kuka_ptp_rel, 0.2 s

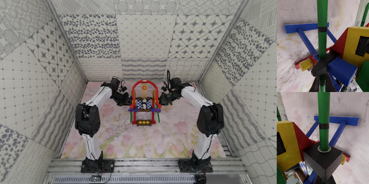R joints 14 110 94 -60 -44 19, 370 -90 155, -1 71 -70, -1 -70 -71, 10. L joints -13 111 94 -61 44 -18, 371 107 156, -1 -72 -69, 1 -69 72, 10. Camera -118 57 881, 64 -1 -77, 0 -100 0

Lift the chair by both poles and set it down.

R: PTP_REL {A1 0.11, A2 0.47, A3 0.70, A4 -0.78, A5 0.36, A6 0.02}
R: GRIP(24.7)
L: PTP_REL {A1 -0.06, A2 -0.04, A3 -0.15, A4 0.59, A5 0.28, A6 0.07}
L: GRIP(24.8)
